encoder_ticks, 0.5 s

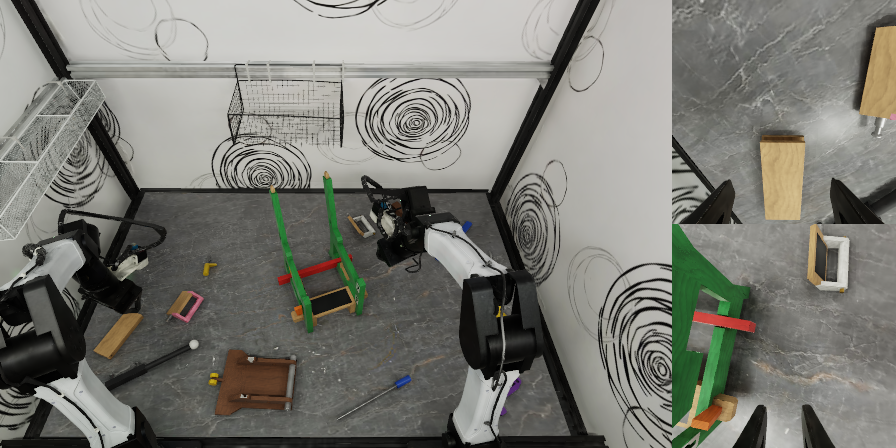R joints 9 107 81 -39 -15 -18, 431 -185 116, 37 33 -87, 53 -84 -9, 24. L joints 23 105 75 -57 2 46, 316 438 71, 8 -2 -100, -37 -93 -1, 69. Camera -125 -53 897, 64 -1 -77, -1 -100 1
2152,3262,2969,1606,1874,1840,24,2308,3241,2896,1402,2068,2566,69

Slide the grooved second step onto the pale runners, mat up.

2152,3262,2969,1606,1874,1840,24,2308,3270,2887,1398,2033,2567,70
